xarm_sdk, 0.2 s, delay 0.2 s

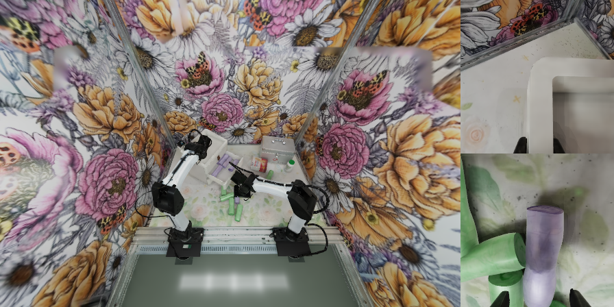R 223 -9 63, 13 21 -97, 0 -98 -21, 49. L 388 308 262, 44 59 -68, 85 -51 11, 17. Camera -128 55 901, 65 -1 -76, -1 -100 1
right.set_servo_cartesian([223.5, -9.3, 63.1, -167.7, -7.3, -1.7])
right.set_gripper_position(446)
left.set_servo_cartesian([388.0, 307.9, 261.5, 170.8, -46.5, 66.0])
left.set_gripper_position(155)

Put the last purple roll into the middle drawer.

right.set_servo_cartesian([235.7, -12.9, 27.7, -180.6, -19.1, -3.5])
right.set_gripper_position(455)
left.set_servo_cartesian([388.3, 308.0, 261.3, 170.7, -46.5, 66.1])
left.set_gripper_position(28)
